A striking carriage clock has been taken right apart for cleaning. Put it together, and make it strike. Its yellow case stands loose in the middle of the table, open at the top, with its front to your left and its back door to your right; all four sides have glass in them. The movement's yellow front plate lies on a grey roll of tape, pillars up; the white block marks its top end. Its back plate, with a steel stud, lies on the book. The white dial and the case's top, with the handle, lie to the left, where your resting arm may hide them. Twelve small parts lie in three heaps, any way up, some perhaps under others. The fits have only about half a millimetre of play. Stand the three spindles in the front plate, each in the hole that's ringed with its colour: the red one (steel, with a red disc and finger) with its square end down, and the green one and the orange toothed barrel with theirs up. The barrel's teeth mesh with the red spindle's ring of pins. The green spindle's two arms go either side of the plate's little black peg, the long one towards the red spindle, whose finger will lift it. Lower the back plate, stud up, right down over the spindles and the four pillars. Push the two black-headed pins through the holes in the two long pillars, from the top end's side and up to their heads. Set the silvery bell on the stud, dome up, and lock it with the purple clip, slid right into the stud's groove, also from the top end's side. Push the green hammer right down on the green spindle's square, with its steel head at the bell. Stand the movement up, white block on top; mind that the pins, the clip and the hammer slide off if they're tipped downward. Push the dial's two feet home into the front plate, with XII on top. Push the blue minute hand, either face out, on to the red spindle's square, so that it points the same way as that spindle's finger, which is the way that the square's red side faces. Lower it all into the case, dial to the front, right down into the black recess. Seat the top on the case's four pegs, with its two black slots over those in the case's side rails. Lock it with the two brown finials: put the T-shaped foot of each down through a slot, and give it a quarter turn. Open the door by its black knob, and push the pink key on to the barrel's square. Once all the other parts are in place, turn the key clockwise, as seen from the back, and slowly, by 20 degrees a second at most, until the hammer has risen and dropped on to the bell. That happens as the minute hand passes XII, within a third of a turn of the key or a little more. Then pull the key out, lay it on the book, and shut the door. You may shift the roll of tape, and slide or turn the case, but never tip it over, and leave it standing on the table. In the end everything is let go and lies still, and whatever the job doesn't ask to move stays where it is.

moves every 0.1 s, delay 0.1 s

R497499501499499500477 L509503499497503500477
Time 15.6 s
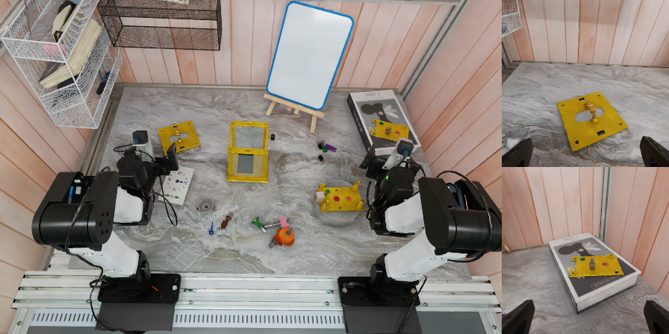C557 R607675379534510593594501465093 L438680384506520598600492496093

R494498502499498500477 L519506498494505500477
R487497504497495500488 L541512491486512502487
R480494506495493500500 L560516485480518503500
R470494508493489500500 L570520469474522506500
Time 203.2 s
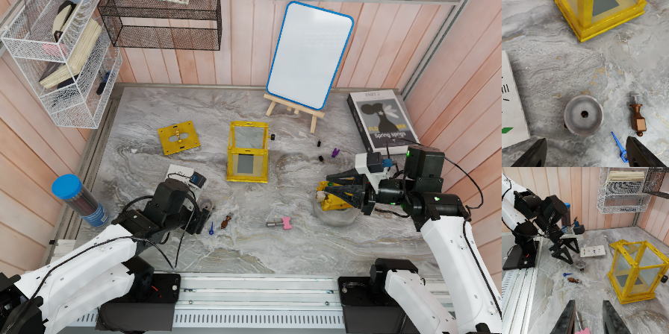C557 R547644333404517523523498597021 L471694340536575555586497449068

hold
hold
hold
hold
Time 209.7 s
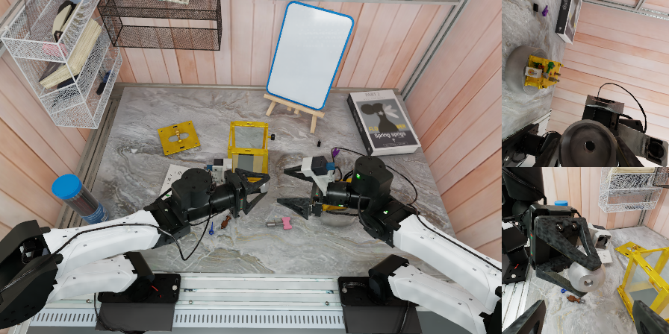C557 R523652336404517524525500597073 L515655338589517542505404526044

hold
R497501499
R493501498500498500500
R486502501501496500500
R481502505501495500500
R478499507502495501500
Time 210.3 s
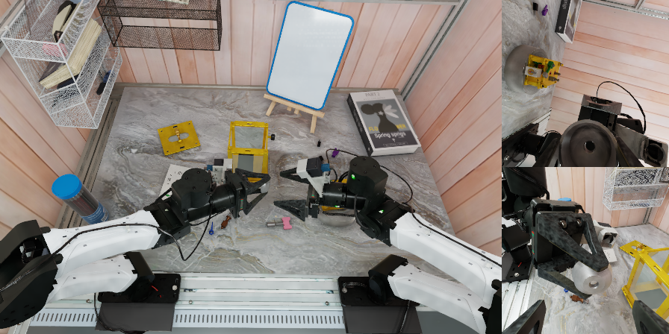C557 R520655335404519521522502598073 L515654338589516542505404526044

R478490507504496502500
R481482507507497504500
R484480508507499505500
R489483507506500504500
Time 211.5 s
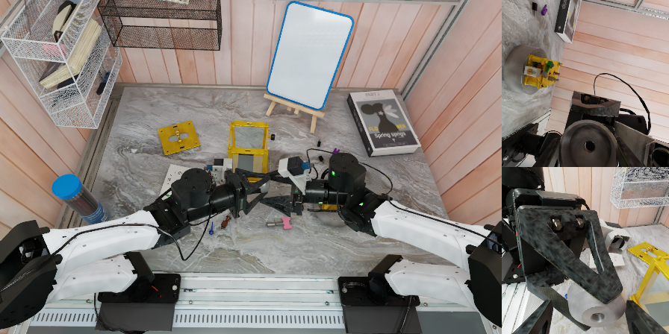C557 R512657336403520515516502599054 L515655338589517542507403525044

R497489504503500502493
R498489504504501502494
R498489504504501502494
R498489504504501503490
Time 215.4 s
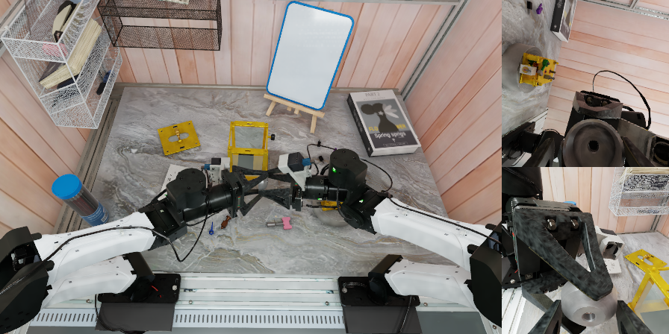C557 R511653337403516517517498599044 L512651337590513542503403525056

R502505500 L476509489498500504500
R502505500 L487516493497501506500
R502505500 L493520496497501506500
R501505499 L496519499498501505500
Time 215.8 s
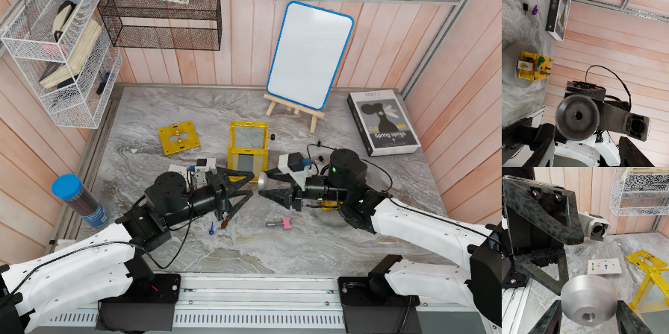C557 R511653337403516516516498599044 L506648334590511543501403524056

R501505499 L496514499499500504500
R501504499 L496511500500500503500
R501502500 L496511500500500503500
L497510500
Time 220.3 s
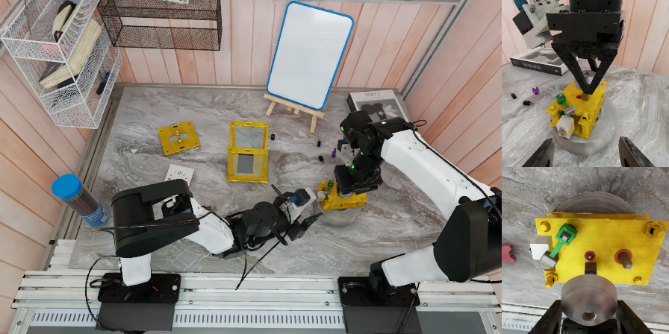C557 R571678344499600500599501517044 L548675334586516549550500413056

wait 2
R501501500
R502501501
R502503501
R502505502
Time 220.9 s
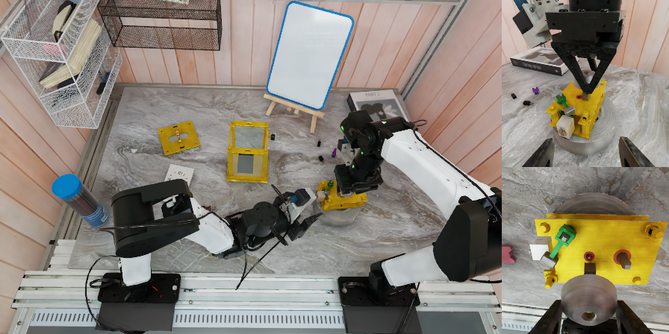C557 R571678344499600500599501516044 L548675334586516549550500413056

R501508502
R501511501
R501512500
R501513498
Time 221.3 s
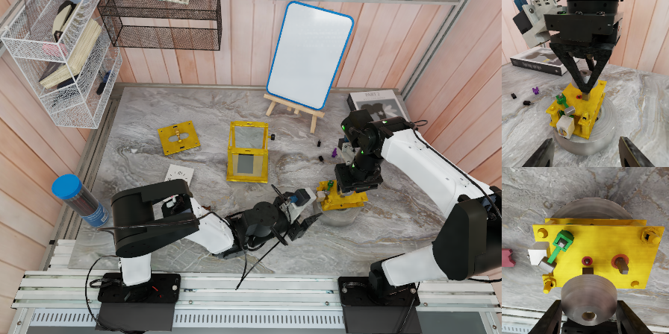C557 R571679346499600501599501516044 L548675334586516549550500413056

R501512498
R501510497
R501508497
R501507497
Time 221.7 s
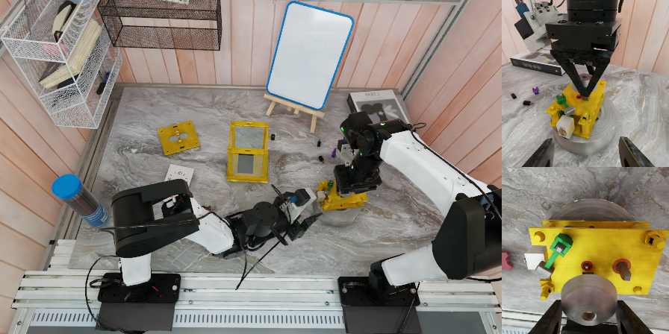C557 R571681346499600501599501516044 L548675334586516549550500413056

R501507497
R502507496
R501505497
R501503498
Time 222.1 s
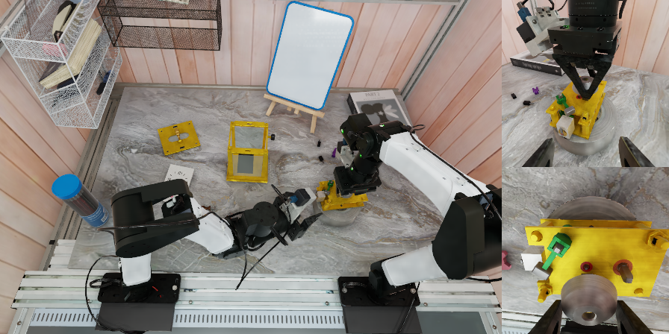C557 R572682345499600500599501516044 L548675334586516549550500413056

hold
hold
hold
hold
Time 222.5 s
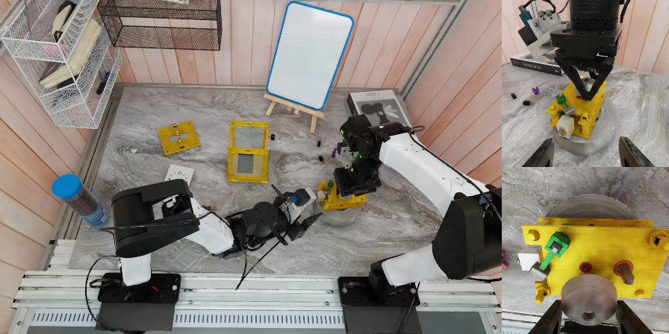C557 R572682345499600500599501517044 L548675334586516549550500413056

hold
R498499499
R496499499
R496499499
R497499499
R497499499
R498499499
R498499499
R498499499
R498499499
R498499499
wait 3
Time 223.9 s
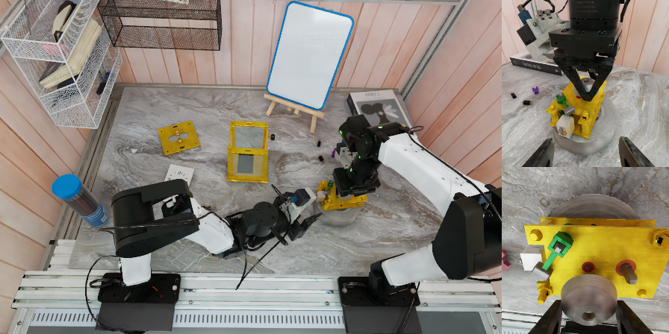C557 R571682345499600500599501516044 L548675334586516549550500413056

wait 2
R500500500
R500501500
R500503500
R500505500
R500506500
R500508500
R500508501
R500509501
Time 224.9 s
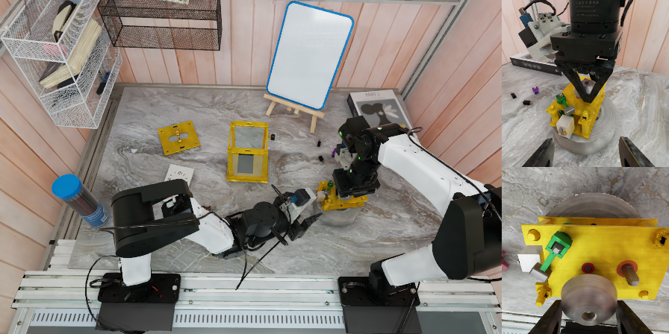C557 R571684345499600500599501516044 L548675334586516549550500413056

R500509500
R500508500
R500508500
R500507500
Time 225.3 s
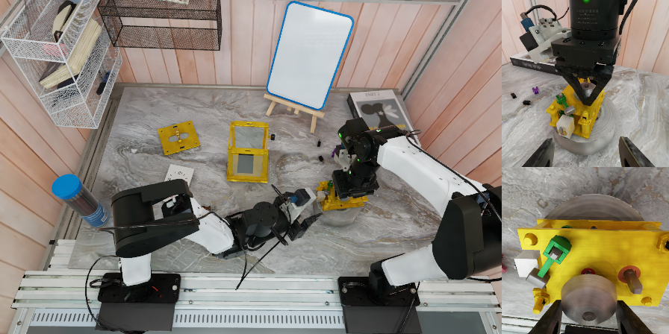C557 R571685345499600501599501516044 L548675334586516549550500413056

R500507500
R500506500
R500505500
R500505500
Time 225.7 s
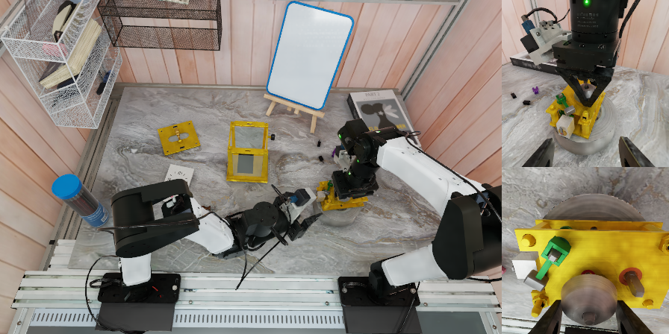C557 R571686345499600501599501516044 L548675334586516549550500413056

R500505500
R500504500
R500503500
hold
hold
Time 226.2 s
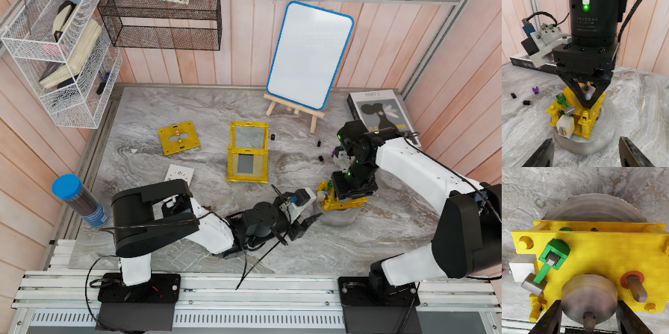C557 R571687345499600501599501516044 L548675334586516549550500413056

hold
R500501500499500500514
hold
hold
R500499501500500500489
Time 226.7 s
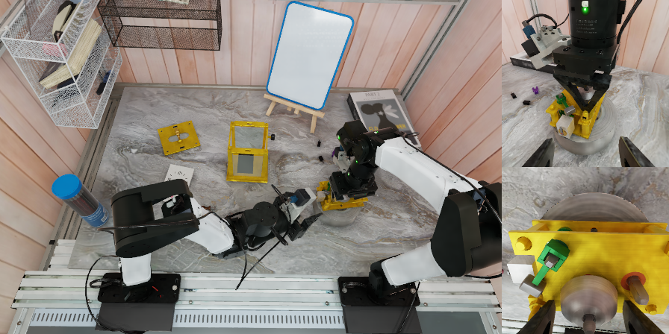C557 R571687345499600500599501516056 L548675334586516549550500413056

R500499500500500500489
R500499500500500500494
hold
hold
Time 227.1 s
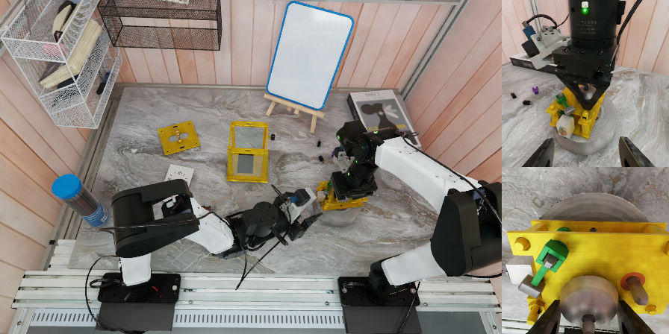C557 R571687345500600500599500516046 L548675334586516549550500413056

hold
R500499501500500500506
R500499500500500500506
hold
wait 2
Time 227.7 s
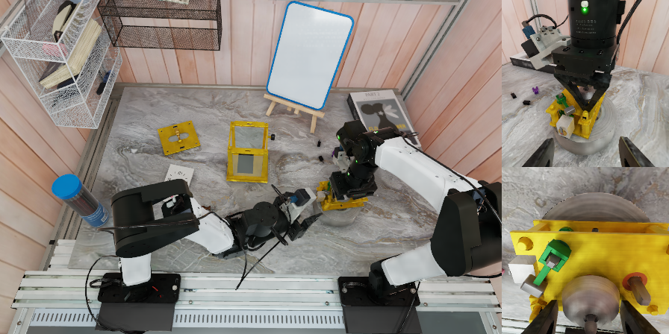C557 R571687345499600499599501516052 L548675334586516549550500413056

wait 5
R501495500
R501492500
R500481501
R500471503
R500469515501505501484
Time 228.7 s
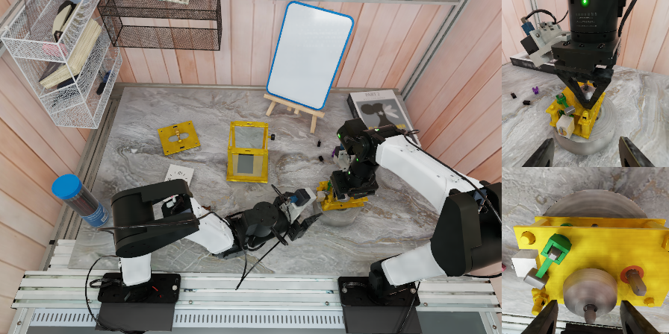C557 R571684345499600499599501516052 L548675334586516549550500413056

R500472524500510501484
R500486546497519502491
R501499563495527503500
R504513576494532504500
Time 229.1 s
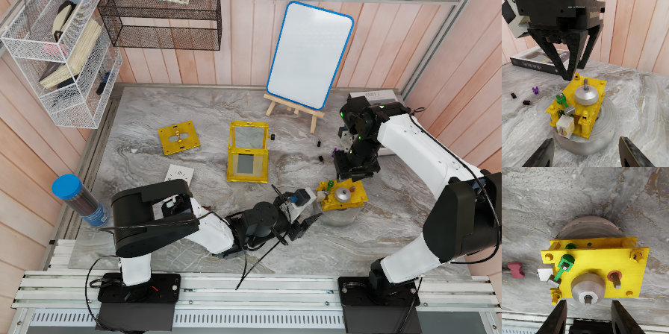C557 R571676356499600500600501506036 L548675334586516549550500413056

R506520580494535505500
R511529577495536506500
R515535574495537506500
R512538555495531506500
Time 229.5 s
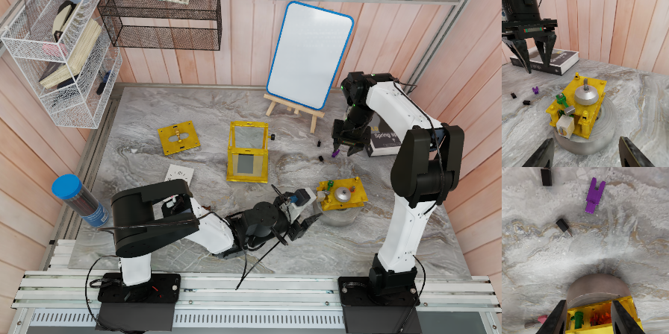C557 R576686387494600496595504468036 L548675334586516549550500413056

R507538540496525505500
R499527518497516504500
R495516510499510503500
R494506507501505503500
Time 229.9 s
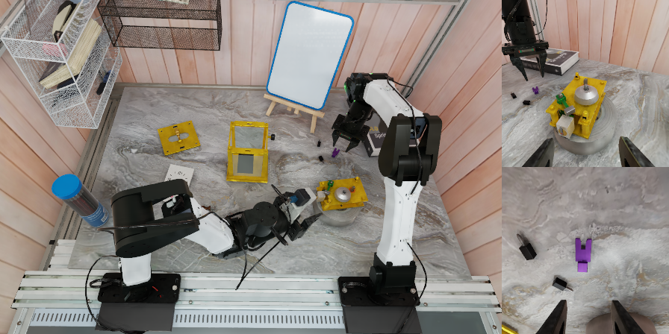C557 R579696395491599492587504450036 L548675334586516549550500413056

R495503506502503503500
R495503505502502502500
R496503505
R496503504
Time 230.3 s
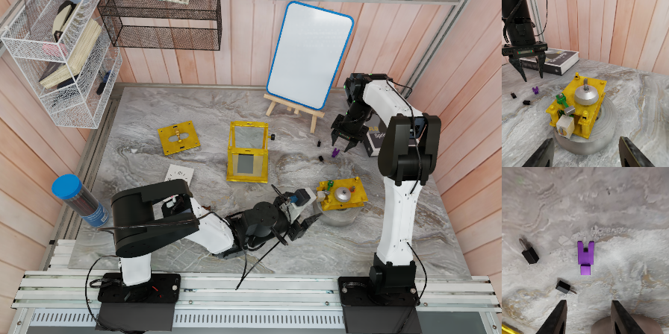C557 R578696396490599493585504448036 L548675334586516549550500413056

R496503503
R497503502
R497503501
R498503500
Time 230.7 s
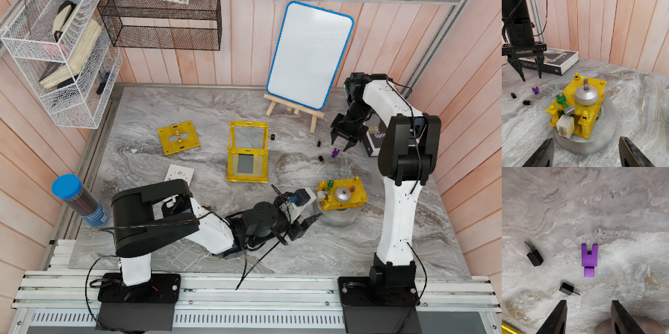C557 R578696397489599495585506447036 L548675334586516549550500413056

R499503499
R500503498
R501502498
R501502498
R501502498
R501501499
R501501499
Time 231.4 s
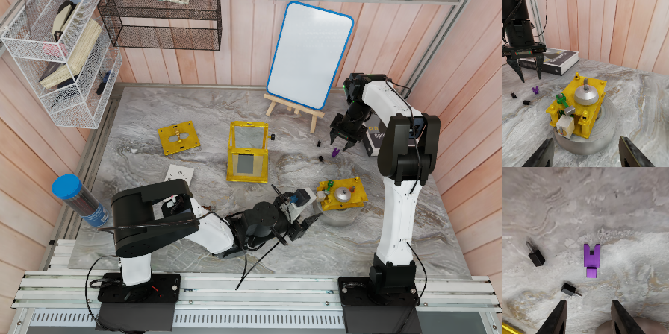C557 R577697397489599494585506447036 L548675334586516549550500413056

hold
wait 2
R500502499
R500504499
R500512498
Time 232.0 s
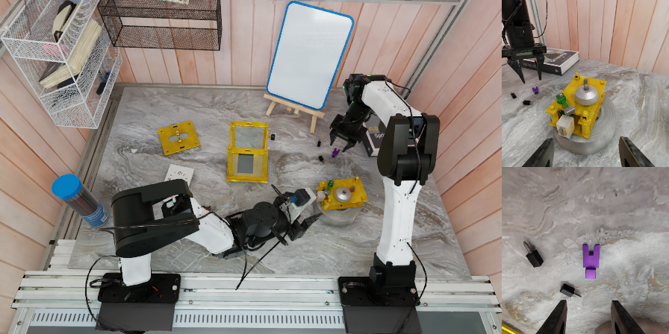C557 R577698396489599493585506447036 L548675334586516549550500413056

R499518499
R498520500
R498519503
R497514505503500500500
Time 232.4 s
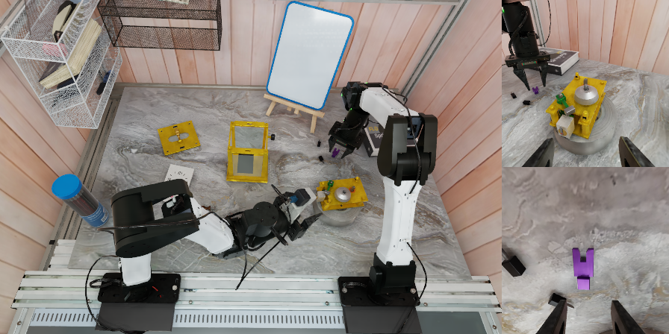C557 R578704394489599491585505447036 L548675334586516549550500413056

R497512505
R497509505
R497507504
R498504503
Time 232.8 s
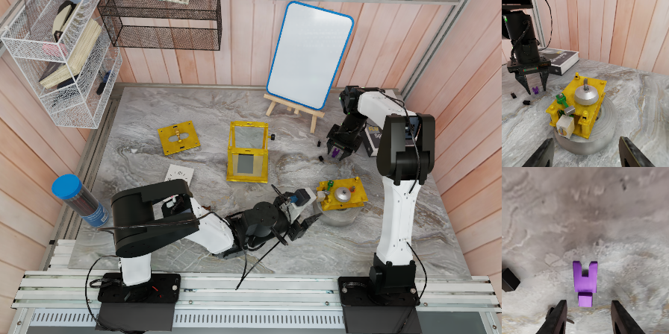C557 R577707395489599493585506447036 L548675334586516549550500413056

R498502502
hold
hold
R499501500501500500477
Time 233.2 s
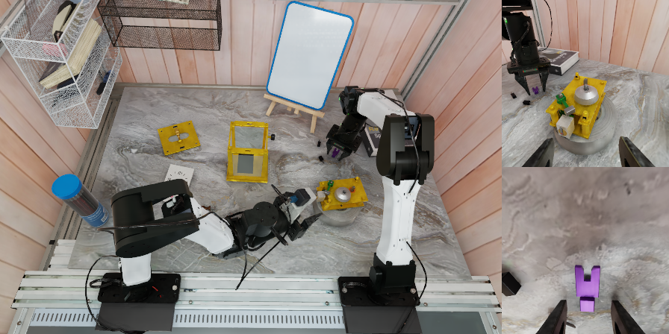C557 R577708395489599493585506447036 L548675334586516549550500413056

R499501500501500500477
R500500500500500500488
hold
R499498501
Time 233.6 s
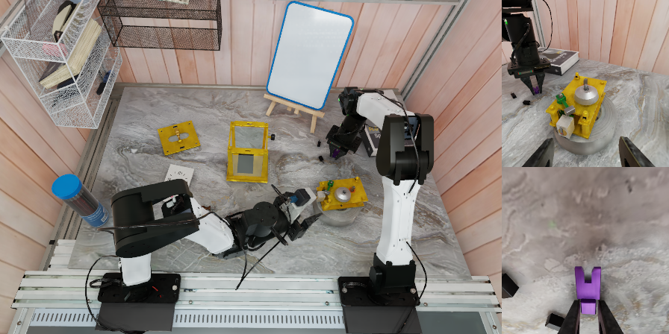C557 R577709395489599493585506447013 L548675334586516549550500413056

R499498501
R499498501
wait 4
R499499501501500501487
R500499501501500501487
R500499501501500500490
R501499501501500500490
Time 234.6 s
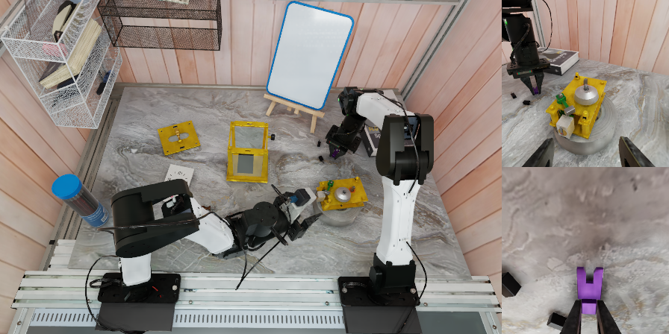C557 R576708395488599493585506447011 L548675334586516549550500413056

R502499500500500500490
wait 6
R501496500 L502500496500498500500
R500492500 L504501493499495500500
R500482500 L506504488498488500500
R500473501 L507507488497480501500
R490458492501506498490 L506511490498472501500
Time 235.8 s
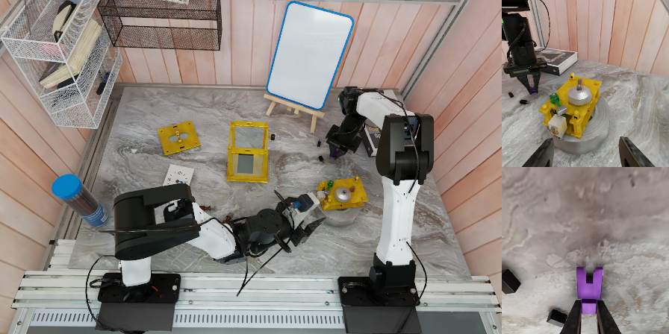C557 R576707395488599492585506447011 L550675330584516552552499415056

R480447480500512497490 L503514494499465501500
R467437461500521495490 L497513500500467501500
R458434446499528493490 L491511504500471501500
R459443432498535492490 L487507510500478501500
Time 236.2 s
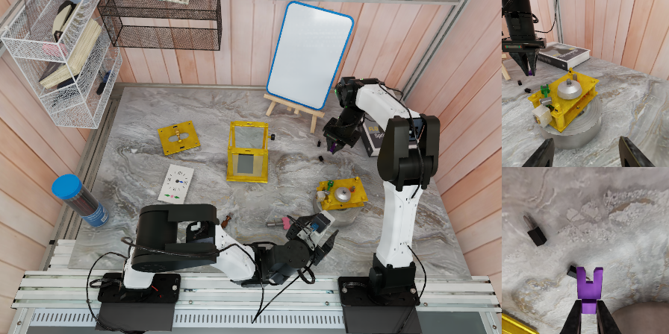C557 R566691387489599495577505436011 L555678322569516571572499431056

R465454426498541491490 L488505510500485501500
R477470420499546490490 L490506508500491502500
R485479419500549490490 L493506505500494502500
R496492427502548491490 L495506503500496502500
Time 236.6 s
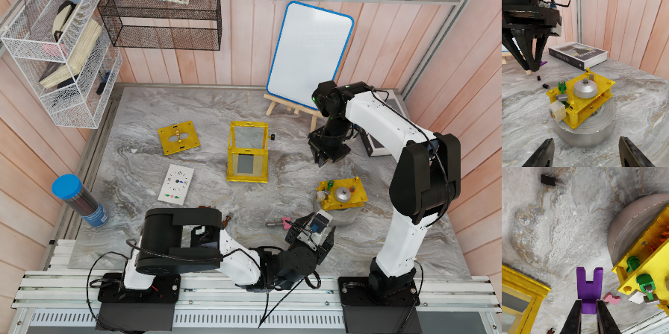C557 R554679365493600495555500416011 L553678325561515578579498438056

R503502439505545492490 L496506502500497502500
R513511467505533494490 L498505501
R518514492505522496490 L499503500
R516512508505513497490
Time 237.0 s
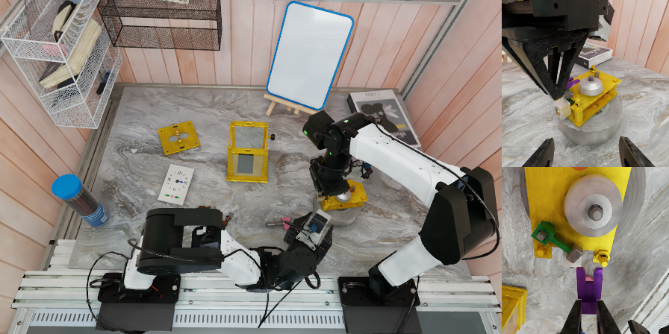C557 R553679344498600496523496403011 L552679326558516579581499441056

R514509511505507498490
R509504507504503498490
R507501505504502498490
R506500503503501498490
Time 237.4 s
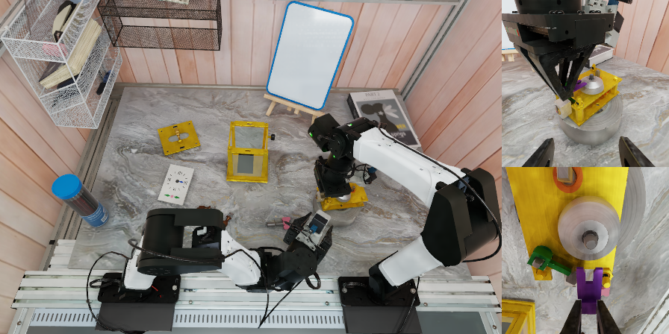C557 R556682345498600497515498401011 L552679326558516580581500441056

R506500502503501497490
R507499502502501497490
R507499502502501497490
R506499501502501498490
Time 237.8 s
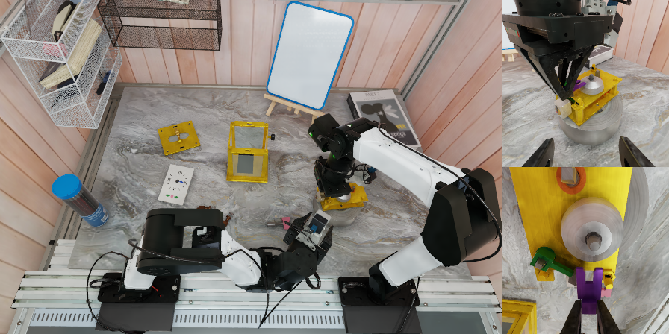C557 R556682346498600498515499401011 L552679326558516580581500441056

R504499501
R502499500
hold
hold
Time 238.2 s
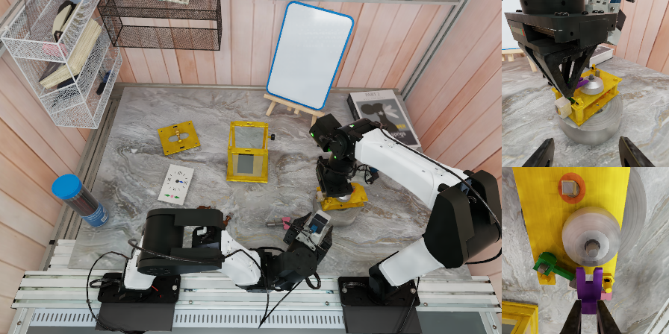C557 R557682346500600500514500401011 L552679326558516580581500441056

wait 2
R501500500
R503500501500501500490
R506500501
R508500500
R507500499
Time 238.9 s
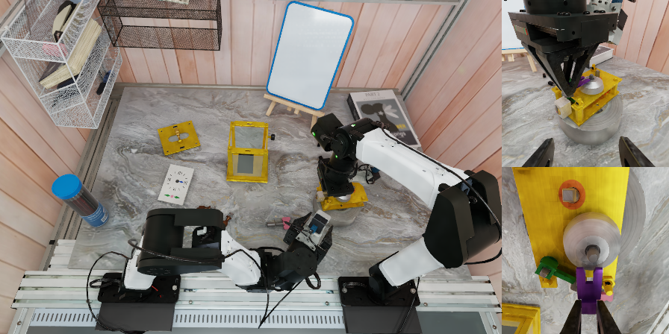C557 R559682346500600500512500401011 L552679326558516580581500441056

R505500499
R502500500
R501501499
hold
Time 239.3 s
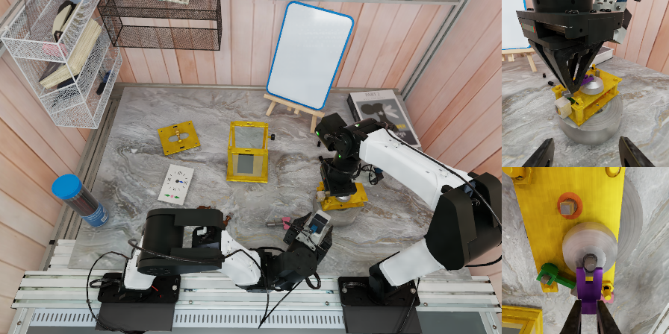C557 R560682346500600500511500401011 L552679326558516580581500441056

hold
hold
R501502499
R501502500
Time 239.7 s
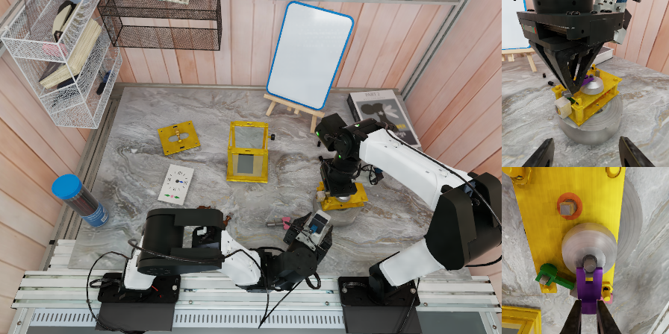C557 R560682346500600500512500401011 L552679326558516580581500441056

R502503500
R503502501
R505501501
R506500501
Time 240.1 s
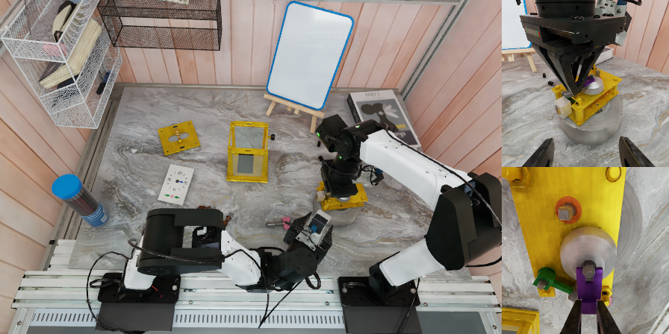C557 R561683346500600500513500401011 L552679326558516580581500441056

R506500501
R505500501
R505500501
R503500501
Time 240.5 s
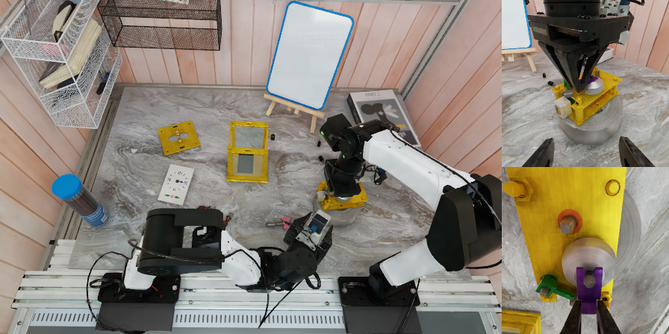C557 R563683346500600500513500401011 L552679326558516580581500441056

R502500500
hold
hold
hold
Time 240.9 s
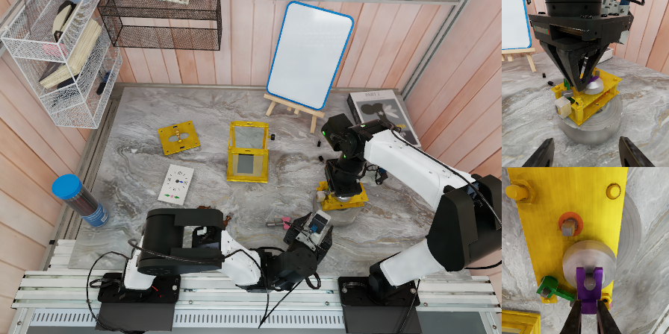C557 R563683346500600500513500401011 L552679325558516580581500441056

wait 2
R504500500
R505500501
R505500500
R503500500
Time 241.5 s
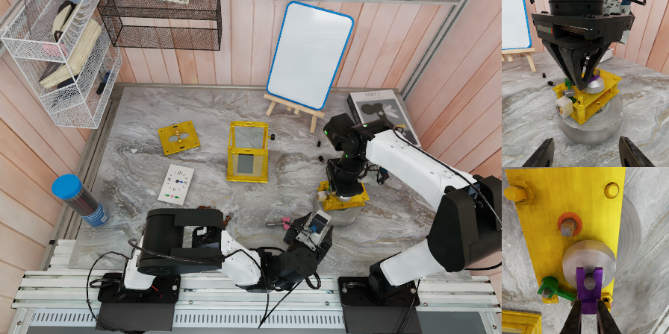C557 R564683347500600500513500401011 L552679325558516580581500441056

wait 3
R500499499
R500498499
R497498499
R494498498
R492498497
R490498497
